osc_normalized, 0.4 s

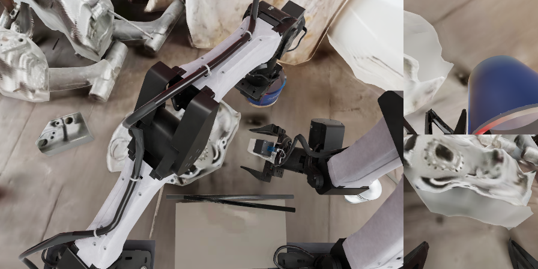R 274 -96 62, 37 79 -49, 92 -25 29, 92. L 405 -104 120, 8 -9 -99, 78 -62 12, 10. Camera 62 27 684, 37 0 -93, 1 -100 0

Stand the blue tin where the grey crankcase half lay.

[0.000, 0.000, 0.000, 0.000, 0.000, 0.000, -1.00, -0.003, 0.000, -0.003, 0.001, -0.008, -0.002, 1.00]
